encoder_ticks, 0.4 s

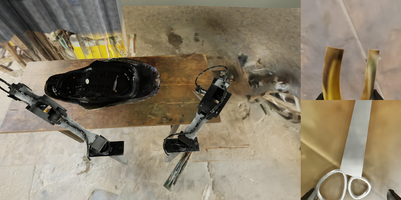R joints -38 111 72 -50 0 -81, 274 -445 17, 2 -1 -100, 68 -73 2, 85. L joints 56 139 126 -71 -5 -8, 261 651 52, -2 12 -99, 90 -42 -7, 53. Camera -184 -27 989, 46 -2 -89, -5 -100 0
1610,3308,2871,1474,2045,1127,85,2690,3634,3481,1235,1991,1956,53

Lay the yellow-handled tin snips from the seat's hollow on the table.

1608,3312,2862,1471,2052,1130,83,2690,3674,3472,1237,1971,1953,19
